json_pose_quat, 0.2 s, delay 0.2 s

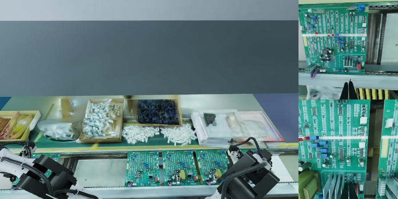R 186 -391 105, 24 1 -97, 0 -100 -1, 0. L 186 591 188, 22 6 -97, 1 -100 -6, 0. Camera -92 49 947, 69 -2 -72, -3 -100 1
{"right": {"position": [0.186, -0.391, 0.105], "rotation": [0.007, -0.993, 0.003, -0.121], "gripper": 0.000}, "left": {"position": [0.186, 0.591, 0.188], "rotation": [0.032, -0.994, -0.002, -0.109], "gripper": 0.000}}

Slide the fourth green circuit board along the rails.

{"left": {"position": [0.194, 0.628, 0.168], "rotation": [0.030, -0.992, 0.006, -0.124]}}
